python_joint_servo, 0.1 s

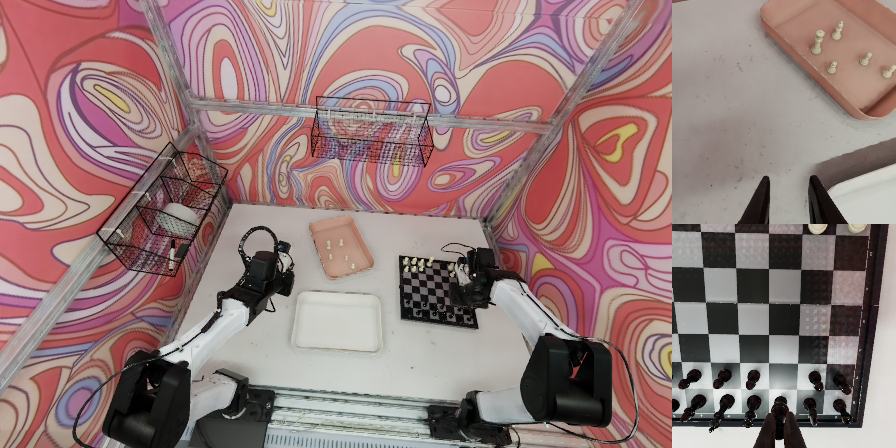R joints -2 86 57 -46 1 0, 308 -317 91, 26 -1 -97, -4 -100 0, 7. L joints -14 69 36 -8 0 1, 336 218 134, 73 -19 -66, -25 -97 0, 22. Camera -93 53 882, 65 3 -76, 7 -100 3
right.servo_j([-0.031, 1.501, 0.999, -0.803, 0.012, -0.004])
right.gripper.move(0.007)
left.servo_j([-0.247, 1.203, 0.632, -0.141, 0.005, 0.010])
left.gripper.move(0.022)

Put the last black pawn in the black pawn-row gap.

right.servo_j([-0.038, 1.557, 0.955, -0.713, 0.010, -0.009])
right.gripper.move(0.003)
left.gripper.move(0.023)
